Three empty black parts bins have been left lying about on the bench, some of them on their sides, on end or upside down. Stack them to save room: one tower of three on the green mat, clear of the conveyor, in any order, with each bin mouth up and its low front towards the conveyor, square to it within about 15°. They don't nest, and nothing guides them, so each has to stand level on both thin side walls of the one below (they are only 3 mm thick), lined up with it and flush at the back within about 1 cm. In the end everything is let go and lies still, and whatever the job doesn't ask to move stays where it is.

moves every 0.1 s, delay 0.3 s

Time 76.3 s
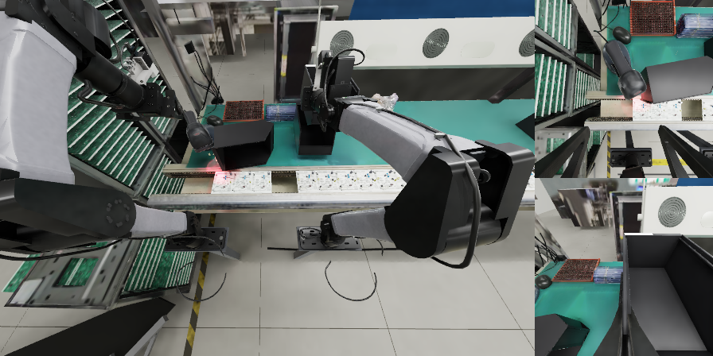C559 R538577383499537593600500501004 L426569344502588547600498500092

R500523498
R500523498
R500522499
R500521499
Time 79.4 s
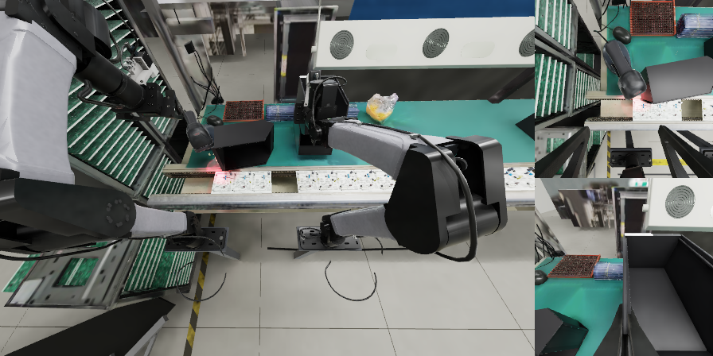C559 R534588382500534594600498501004 L426569344502588547600498500092

R500514497494499499500
R501516496493499499500
R500516496493499499500
R500516496493499499500
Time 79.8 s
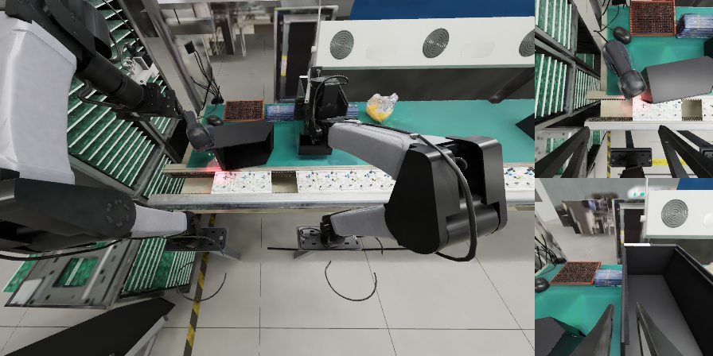C559 R534584383500528596600499500031 L426569344502588547600498500092

R500515496494499499500
R500512497495499499500
R499509498496499500500
R499506499
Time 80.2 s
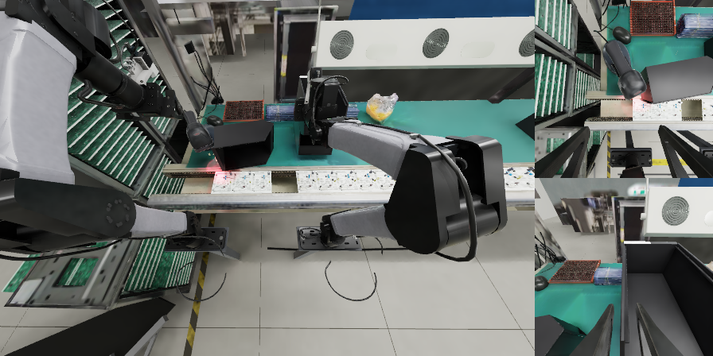C559 R534585383500530595600499500031 L426569344502588547600498500092

R499503499
hold
hold
hold
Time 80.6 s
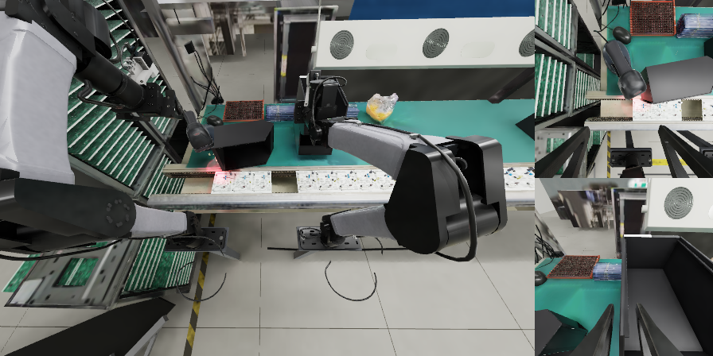C559 R534587382501534594600498500031 L426569344502588547600498500092

hold
R500498498501500500519
R500497495501500500519
R500496491501500500510
